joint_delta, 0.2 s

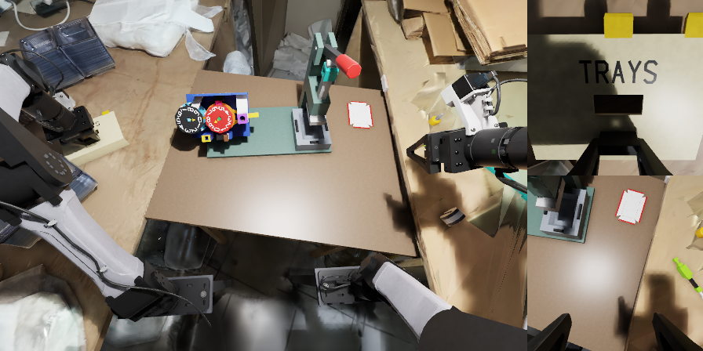R joints -38 68 74 -72 -22 -43, 240 -334 228, 52 8 -85, 16 -99 0, 77. L joints 31 132 115 -66 1 4, 412 476 54, 11 6 -99, 45 -89 0, 34. Camera 32 10 599, 41 -4 -91, -6 -100 1

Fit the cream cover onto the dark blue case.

R500500500500500500499 L500493554433497500466
